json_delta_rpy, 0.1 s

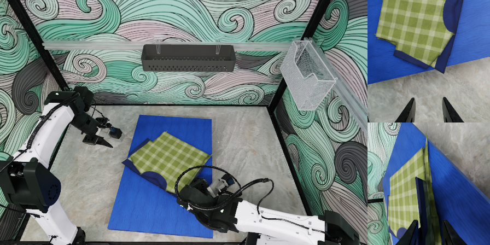R 205 -112 152, 79 11 -61, -48 -51 -71, 33. L 337 212 228, 4 -45 -89, -94 30 -19, 35. Camera -117 -55 885, 64 0 -77, 0 -100 1

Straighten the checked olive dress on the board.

{"right": {"position": {"x": 0.3, "y": 1.2, "z": 14.1}, "rotation": {"roll": -0.8, "pitch": 0.8, "yaw": 0.3}, "grip": 0.36}, "left": {"grip": 0.37}}
